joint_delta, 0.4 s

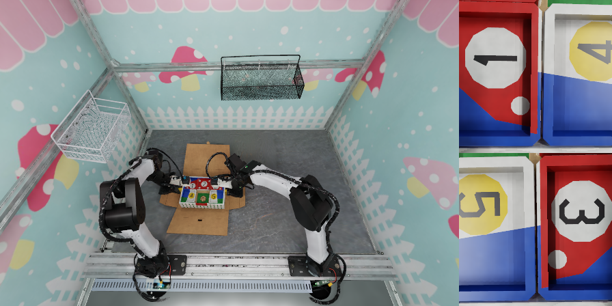R joints 43 116 85 -42 -16 -42, 294 38 49, 1 40 -91, 100 -4 0, 12. L joints 8 103 67 -59 24 101, 303 279 46, -2 -41 -91, -100 4 0, 12. Camera -89 23 881, 59 1 -80, 1 -100 -1

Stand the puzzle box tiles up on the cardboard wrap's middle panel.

R499504493521496499488 L502508504507499506488
